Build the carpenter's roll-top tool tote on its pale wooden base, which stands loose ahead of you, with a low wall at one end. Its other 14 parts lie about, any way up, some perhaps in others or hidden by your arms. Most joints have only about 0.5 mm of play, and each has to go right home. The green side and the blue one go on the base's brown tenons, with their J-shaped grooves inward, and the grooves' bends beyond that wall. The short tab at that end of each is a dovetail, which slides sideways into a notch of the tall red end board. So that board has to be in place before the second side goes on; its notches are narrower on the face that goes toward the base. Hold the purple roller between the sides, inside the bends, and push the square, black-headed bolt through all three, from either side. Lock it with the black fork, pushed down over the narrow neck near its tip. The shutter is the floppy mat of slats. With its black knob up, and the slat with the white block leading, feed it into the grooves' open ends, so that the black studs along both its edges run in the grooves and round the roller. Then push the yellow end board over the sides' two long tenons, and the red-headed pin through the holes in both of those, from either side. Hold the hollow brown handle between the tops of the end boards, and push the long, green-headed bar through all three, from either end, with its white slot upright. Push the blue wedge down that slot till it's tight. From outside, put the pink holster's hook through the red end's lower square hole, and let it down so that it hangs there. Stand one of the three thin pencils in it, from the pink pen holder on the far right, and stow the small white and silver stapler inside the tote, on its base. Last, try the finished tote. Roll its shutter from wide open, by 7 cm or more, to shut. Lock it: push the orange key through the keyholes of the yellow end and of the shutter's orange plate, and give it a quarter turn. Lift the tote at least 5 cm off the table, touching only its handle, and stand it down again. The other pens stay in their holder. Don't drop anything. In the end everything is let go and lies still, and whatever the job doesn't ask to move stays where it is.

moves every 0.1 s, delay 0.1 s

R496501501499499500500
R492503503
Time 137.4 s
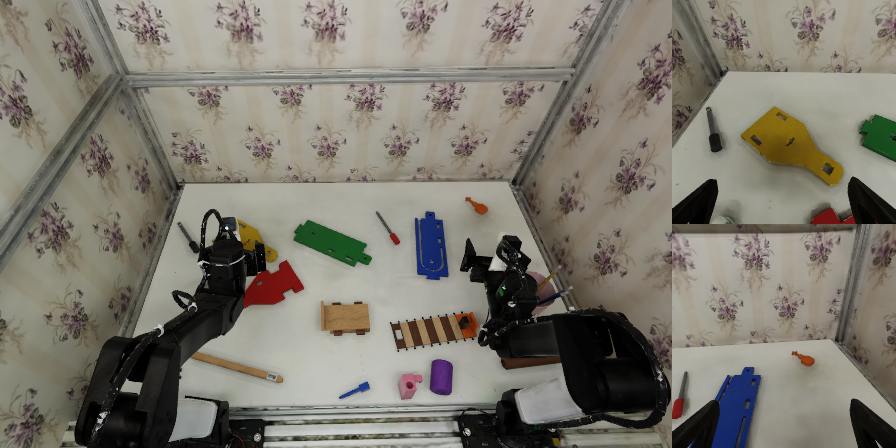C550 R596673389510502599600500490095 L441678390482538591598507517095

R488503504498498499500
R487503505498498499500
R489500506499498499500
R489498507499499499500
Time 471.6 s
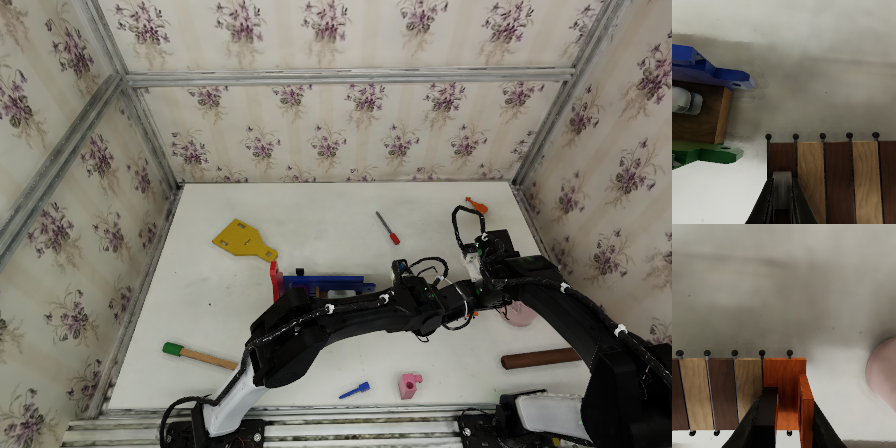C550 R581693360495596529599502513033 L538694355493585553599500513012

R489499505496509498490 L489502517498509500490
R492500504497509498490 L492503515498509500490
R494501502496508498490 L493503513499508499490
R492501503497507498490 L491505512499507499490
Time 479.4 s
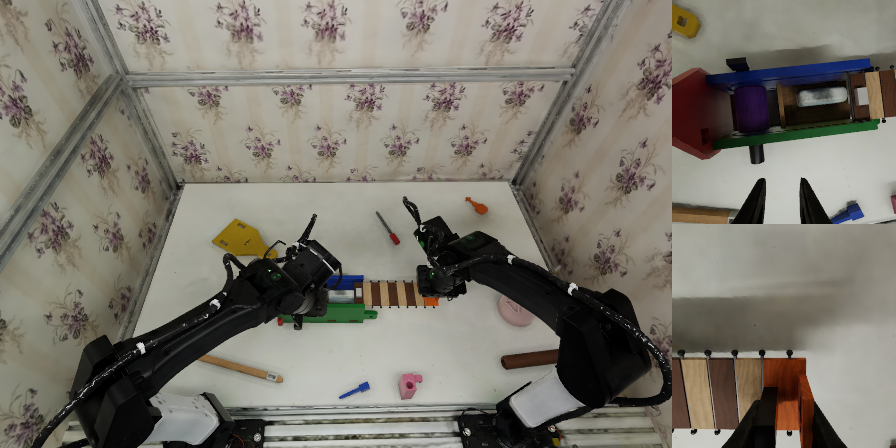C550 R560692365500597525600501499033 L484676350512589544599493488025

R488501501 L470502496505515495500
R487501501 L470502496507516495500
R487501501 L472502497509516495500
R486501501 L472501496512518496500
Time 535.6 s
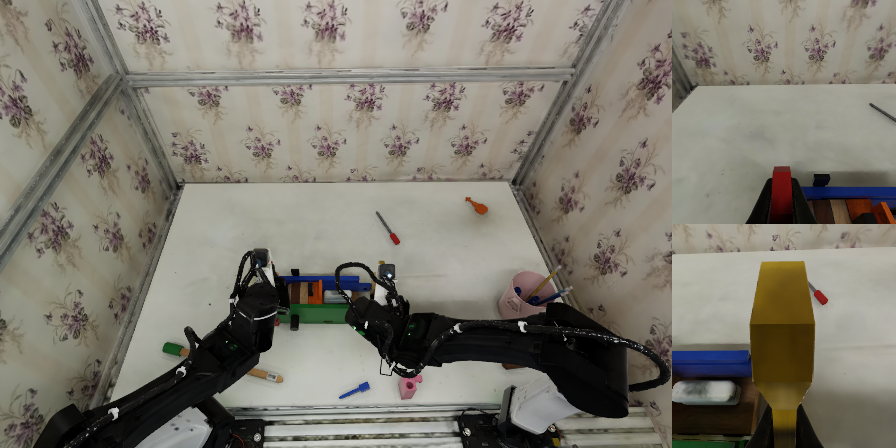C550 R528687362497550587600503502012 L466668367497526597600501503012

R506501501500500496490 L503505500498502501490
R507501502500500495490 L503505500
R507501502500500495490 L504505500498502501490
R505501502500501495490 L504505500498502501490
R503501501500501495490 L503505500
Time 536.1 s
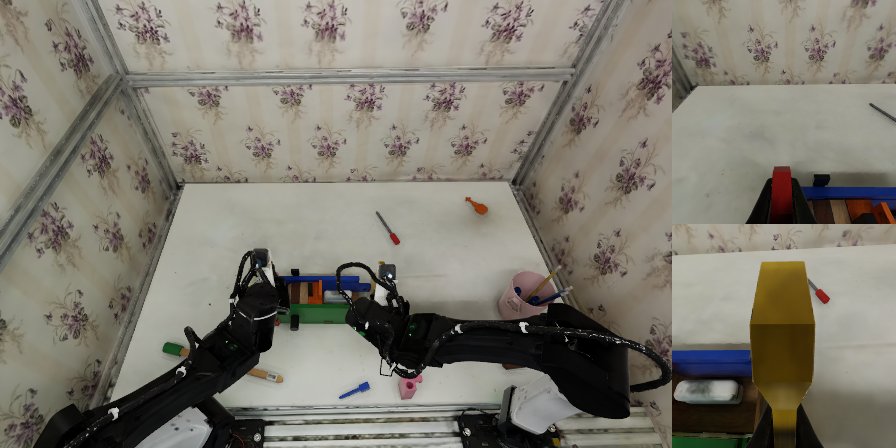C550 R528687362496550586600505502012 L466668367497526597600501503012

R500501501500501496490 L503505500
R498501500500501496490 L503505500
R496501500500501496490 L503505500
R494501500500500496490 L502505500
R492500500500500498490 L502505500
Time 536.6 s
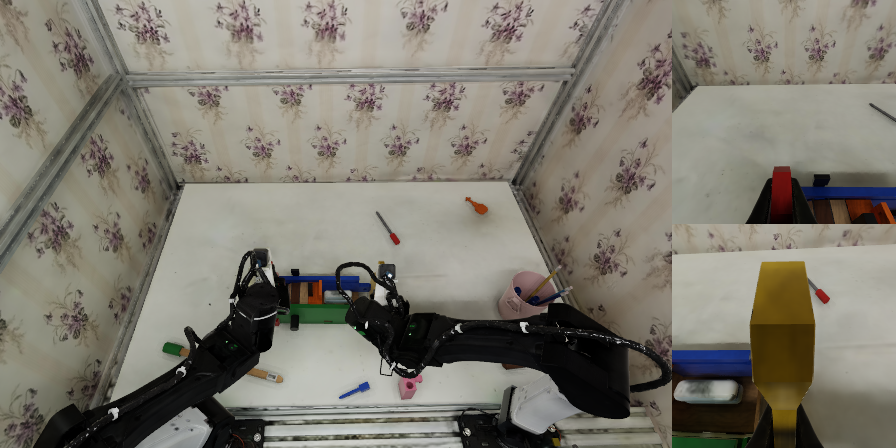C550 R527687362496550586600504502012 L466668367497526597600501503012

R489499500 L503505500
R488499499501500500490 L503505500498502501490
R486499499 L503505500
R486499500501499502490 L503505500
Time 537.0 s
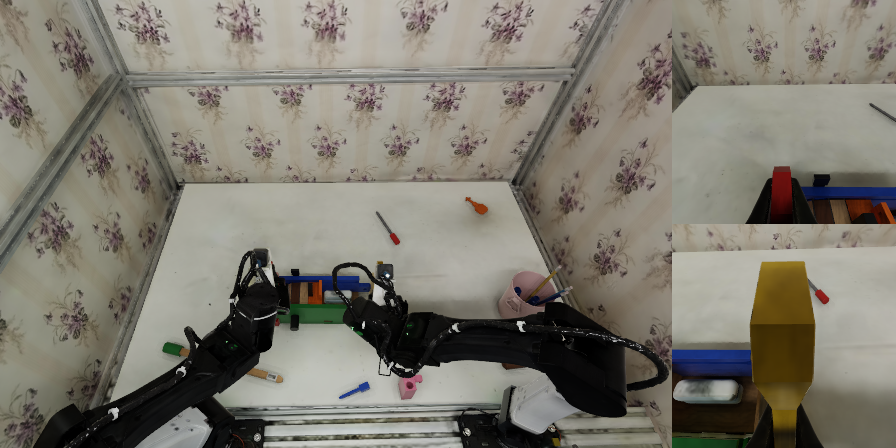C550 R527687362497550586600502502012 L466668367497526597600501503012

R485498501 L503505500498502501490
R485498501 L503505500
R484498502 L503505500
R484497502 L503505500498502501490
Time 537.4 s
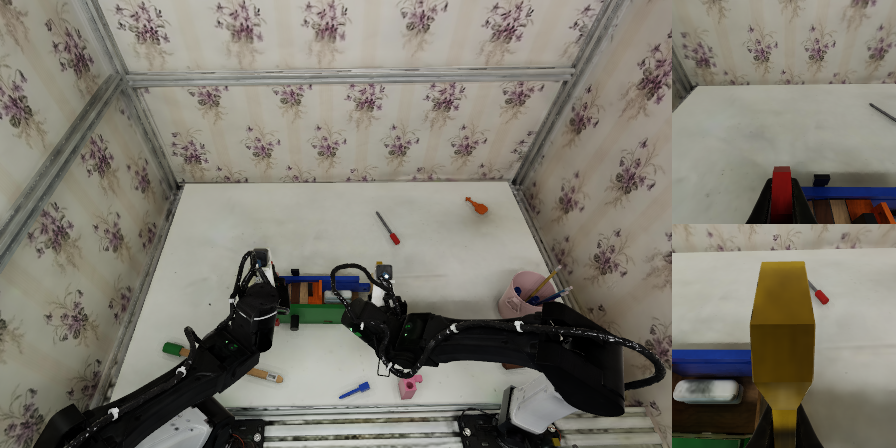C550 R527687362498550587600502501012 L466668367497526597600501503012

R484497502 L503505500
R484497502500499503490 L503505500498502501490
R484497501500499503490 L504505500498502501490
R485497501500499503490 L503505500498502501490
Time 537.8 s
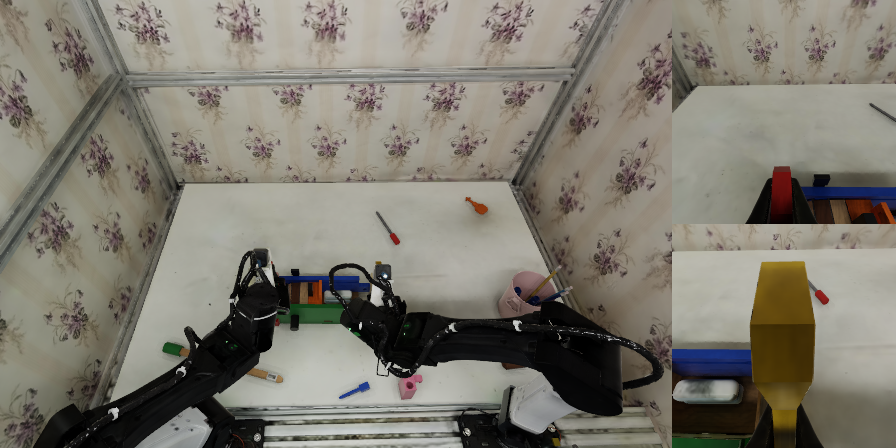C550 R526687362498550586600501501012 L466668367497526597600501503012

R486497501501499504490 L503505500
R488497500500499505490 L503505500
R489497500500499506490 L504505500498502501490
R490497500500499506490 L503505500498502501490
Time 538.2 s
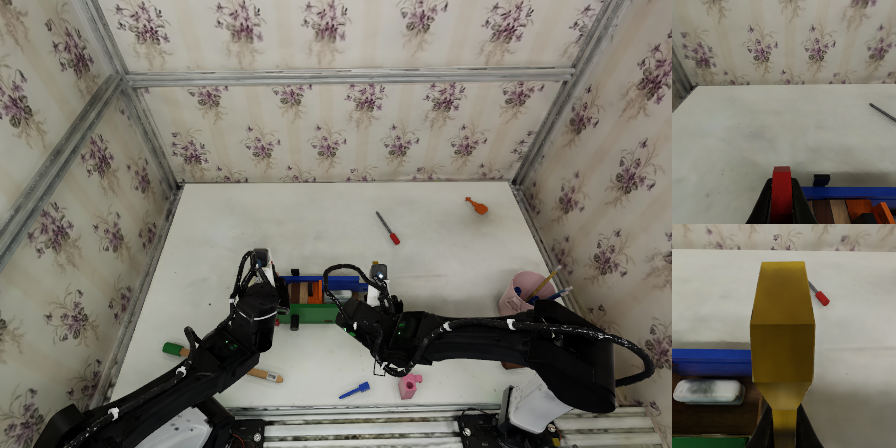C550 R525687362500550587600498501012 L466668367497526597600501503012

R491497500500499506490 L503505500
R491497500500499506490 L503505500
R491497500500499506490 L503505500498502501490
R491497500500499506490 L503505500
R491497500500499506490 L503505500
R491497500500499506490 L503505500498502501490
R491497500500499506490 L503505500498502501490
R491497500500499506490 L503505500498502501490
R491497500500499506490 L503505500498502501490
R491497500500499506490 L503505500498502501490
R489496500500499507490 L504505500498502501490
R486495500500498509490 L504505500498502501490
R490496500501499505490 L503505500498502501490
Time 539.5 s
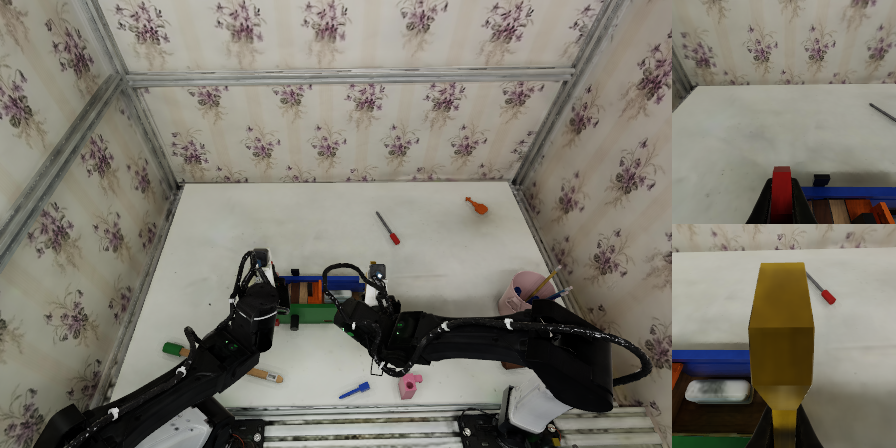C550 R523687362497550586600503502012 L466668367497526597600501502012

R494496500 L503505500
R494496500 L503505500
R493497500 L503505500
R493496501 L503505500
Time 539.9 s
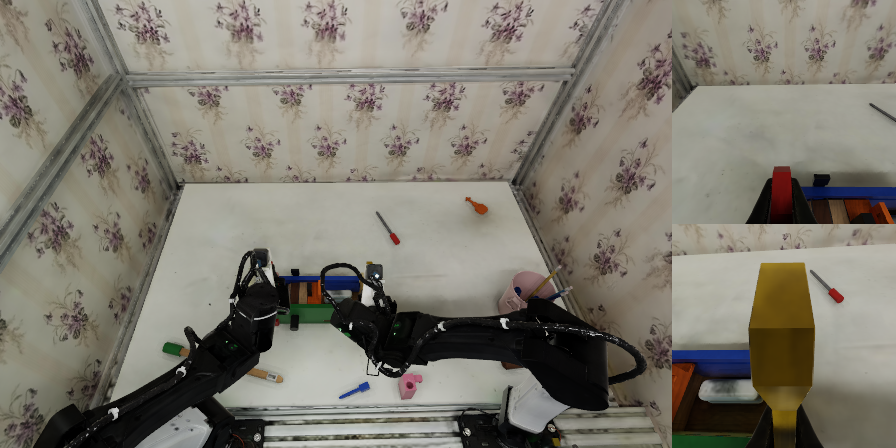C550 R521687362495550586600505503012 L466668367497526597600501502012

R492496501 L503505500
R491496501 L503505500
R490495501 L503505500
R489495500501500503490 L503505500
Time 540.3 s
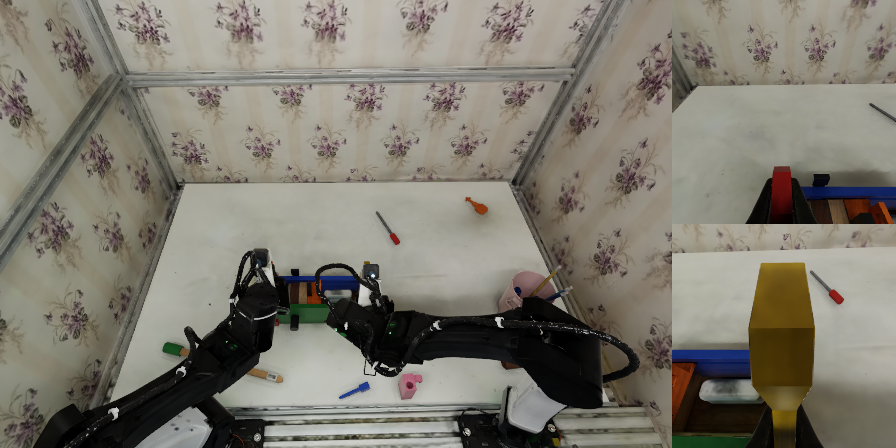C550 R520687362497550587600502502012 L466668367497526597600501502012

R489495500501500504490 L503505500
R489495499501500505490 L503505500
R489496499501500505490 L503505500
R490496500501500505490 L503505500498502501490
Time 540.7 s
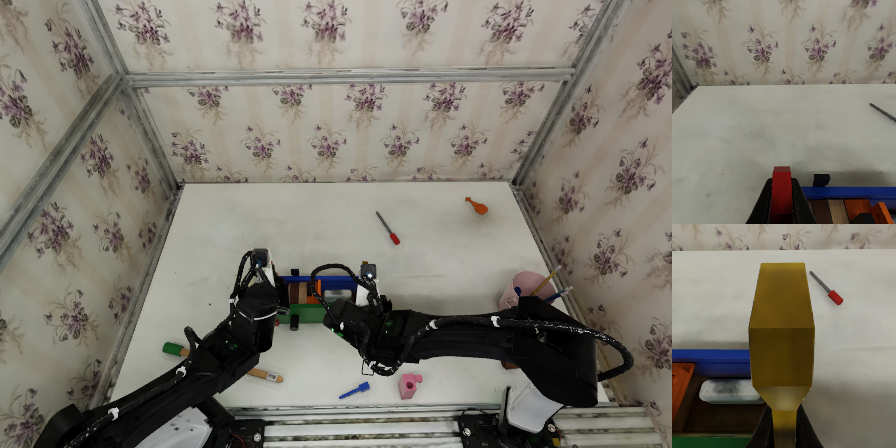C550 R519687362498550587600501501012 L465668367497526597600501503012

R490496500501499506490 L503505500
R490496500501499506490 L504505500498502501490
R490496500501499505490 L504505500498502501490
R490496500501499505490 L503505500498502501490
R490496500501499505490 L503505500
R490496500501499506490 L503505500
R490496500501499505490 L503505500498502501490
R490496500501499505490 L503505500
R490496500501499505490 L503505500498502501490
R490496500501499505490 L503505500498502501490
R490496500501499506490 L503505500498502501490
R490496500501499506490 L504505500498502501490
R490496500501499505490 L504505500498502501490
R490496500501499505490 L503505500498502501490
R490496500501499506490 L503505500
R490496500501499506490 L503505500
R490496500501499505490 L503505500
R490496500501499505490 L503505500
R490496500501499506490 L501501500499501500490
R490496500501499505490 L500497500501500500490
R490496500501499505490 L500497500
R490496500501499505490 L501498500
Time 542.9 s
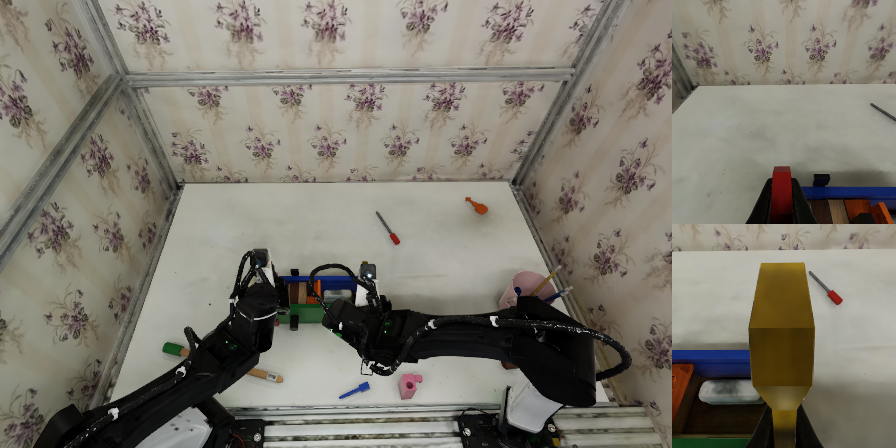C550 R519687362499550587600501501012 L465668367497526597600501503012

R491496500501499505490 L501498501500500500531
R491496500501499505490 L501498501500500500531
R493496501501499505490 L502494502502500499523
R502496503 L507467509512500491500
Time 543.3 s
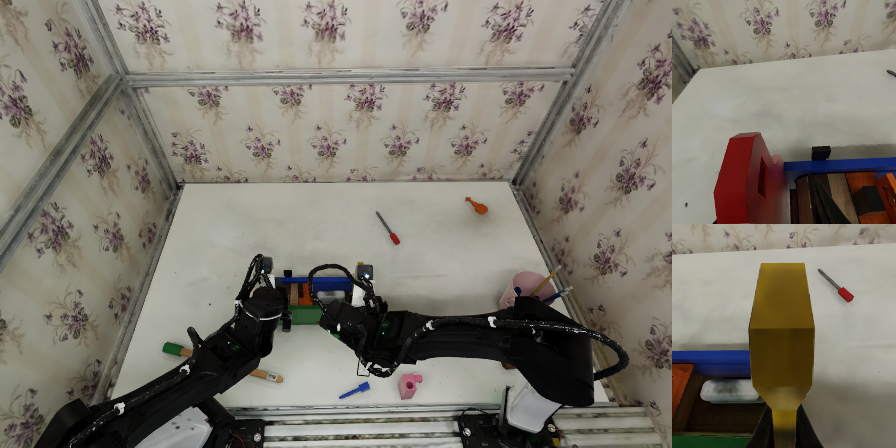C550 R515687361494551586600505504012 L463680365493539592599512502041

R507497505 L511451513518500487500
R507497505 L511452513517500487500
R507497504 L511456513516500488500
R507497504 L510461512515501489500
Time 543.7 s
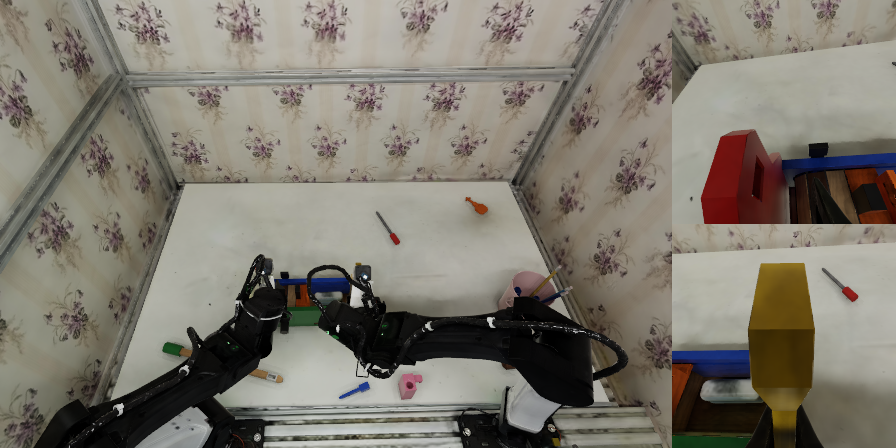C550 R515687361493551586600506504012 L463679364493539592599512503042

R511499504501503497490 L509466511513501490500
R516502503501504493490 L509470509512501491500
R514502502501503493531 L509473502510501492492
R514502501500503493531 L509477493509502493492
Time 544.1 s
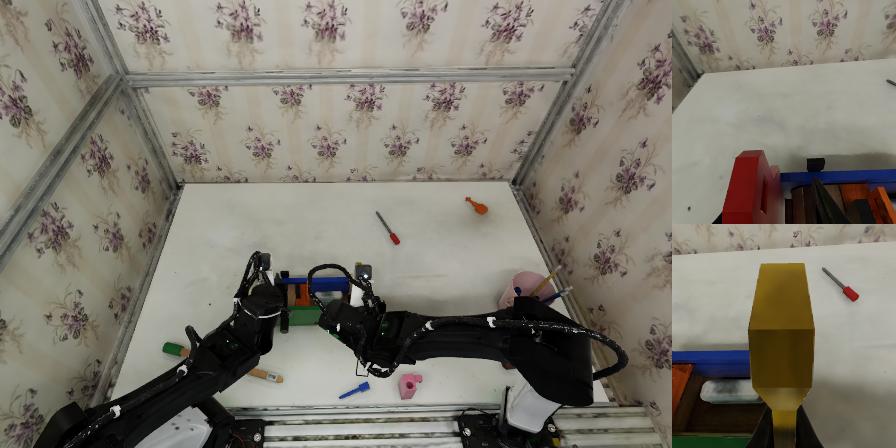C550 R514687362493551586600507504015 L463674366493534594600508504040

R515499494500502492514 L508480486507502494500
R519499485499502487492 L506486482505501496500
R521497479499502486495 L501494482
R521495475499502485500 L501499482
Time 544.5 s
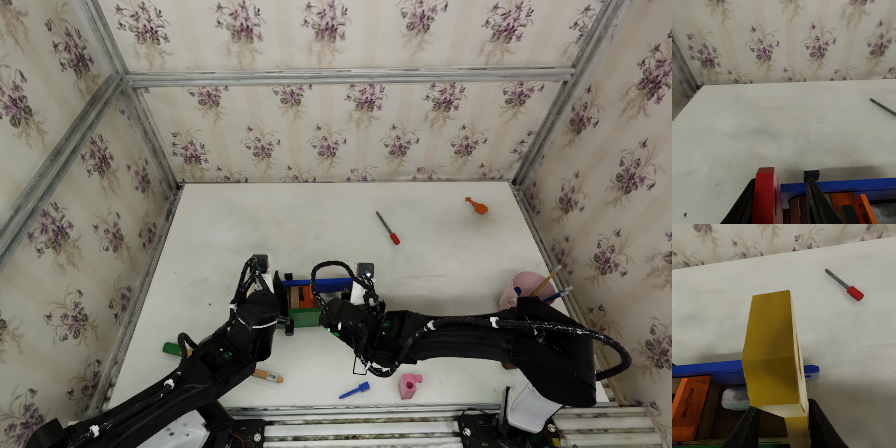C550 R513684361491550586599514502034 L465666361496526596600503503034

R521493473500501484500 L502500482498500499500
R523492473500501484500 L503501483496500499500
R532491474500499484500 L505500484495501499500
R542491476501498484500 L507500485495501499500
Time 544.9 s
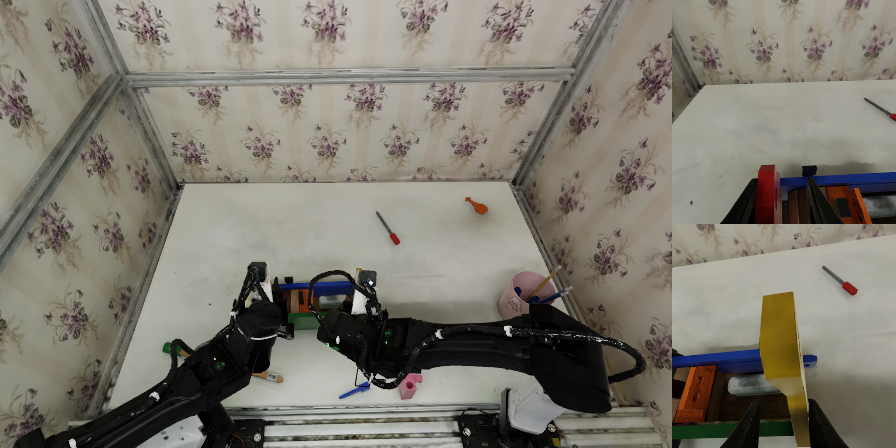C550 R514682354490550586599514503034 L466665357497527596600503503034

R555495486501497484500 L511499486494501498500
R571509496500497479500 L512500487493501499500
R561519500499497476500 L507503491494499500500
R557521508499496475500 L509507491491497503500
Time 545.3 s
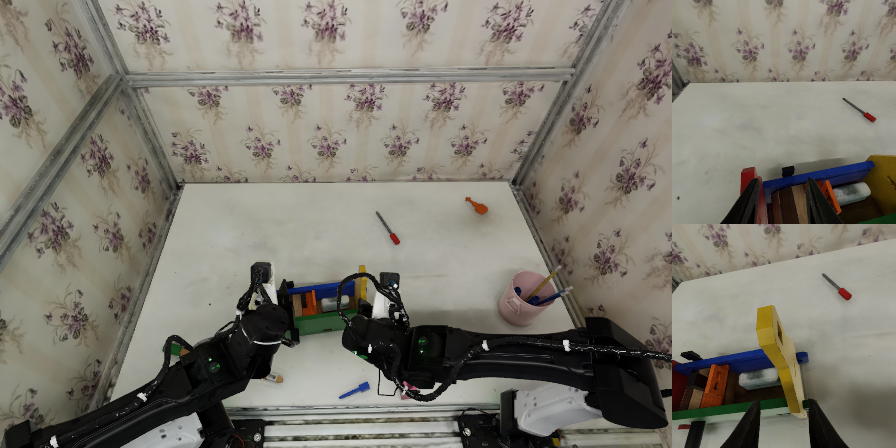C550 R525674350483548586597522507034 L473658352506529596600495495034

R554522512499494476500 L514509491489497505500
R550524510499495476500 L511507493490496505500
R546523513499494476500 L513505495490495504500
R541524516498492477500 L516506496489495505500
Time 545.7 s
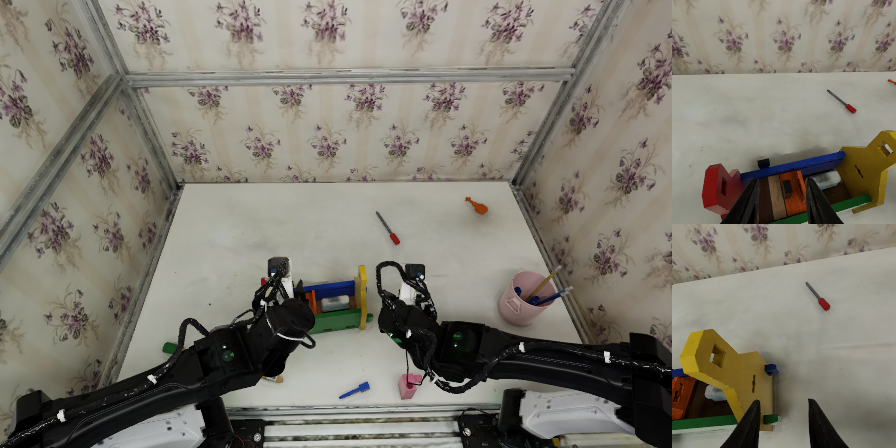C550 R534673356481546587597520510034 L481657350508538592600495493034

R542529517497492477500 L520502497490496504500
R543531521496492478500 L522503499489496504500
R536532523495490479500 L521507500488496505500
R533534523494490480500 L523508501488496506500
